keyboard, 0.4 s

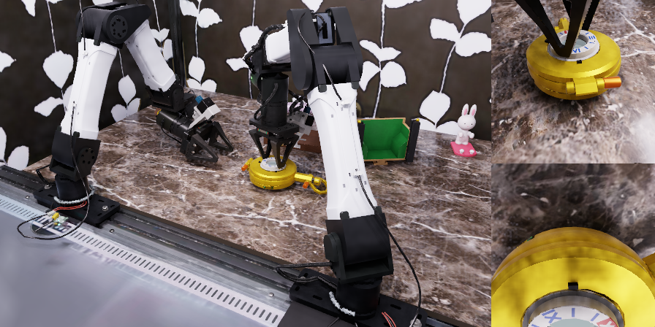R 57 467 881, -1 100 -4, 60 -3 -80, 52. L -65 489 955, 80 31 -51, -54 0 -84, 61. Camera 527, -1 48 88, 100 1 0

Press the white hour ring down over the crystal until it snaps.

R> a1 f9 s3 i1 l1 x13
